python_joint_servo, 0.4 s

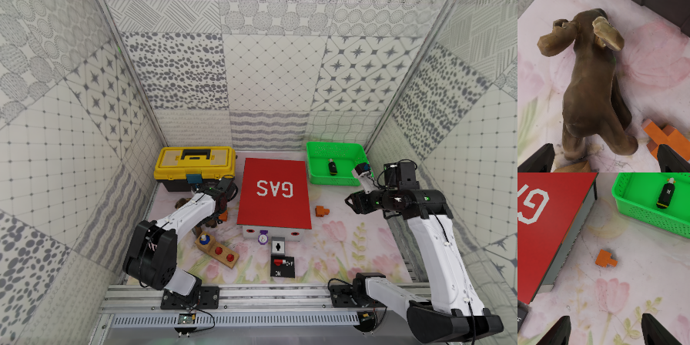R joints 1 61 78 -73 -11 -16, 247 -269 281, 54 20 -82, 34 -94 0, 59. L joints -23 85 58 -55 -34 -60, 287 283 108, 31 45 -84, 66 -73 -15, 84. Camera -132 80 886, 63 -2 -77, -1 -100 2
right.servo_j([0.023, 1.070, 1.367, -1.269, -0.190, -0.275])
right.gripper.move(0.059)
left.servo_j([-0.404, 1.489, 1.010, -0.954, -0.589, -1.055])
left.gripper.move(0.084)

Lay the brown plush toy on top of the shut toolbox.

right.gripper.move(0.060)
left.servo_j([-0.398, 1.480, 0.996, -0.950, -0.675, -1.077])
left.gripper.move(0.085)
